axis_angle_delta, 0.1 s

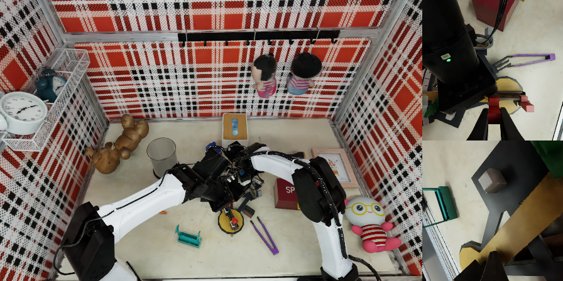R 278 3 59, -34 46 -82, 67 -50 -56, 0. L 243 0 165, 18 -49 -85, -94 -35 0, 12. Camera -124 52 898, 64 0 -77, -1 -100 -1

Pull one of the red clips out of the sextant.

right position: 0.1 -0.7 -1.4; rotation: -0.92 -0.36 0.15 2.7
left position: -0.7 0.7 1.8; rotation: 0.72 0.65 -0.26 2.0; gripper: 0.9
